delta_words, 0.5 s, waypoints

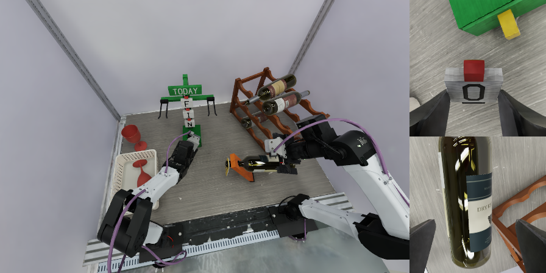R 278 561 263, -51 82 24, 2 -26 96, 87. L -122 747 370, -5 64 77, 87 40 -28, 49. Camera 824, 0 84 54, 100 1 0

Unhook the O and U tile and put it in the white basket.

R right 0 open 1 L left 20 down 22 near 45 tipnear 24 cw 11 tipleft 12 close 7
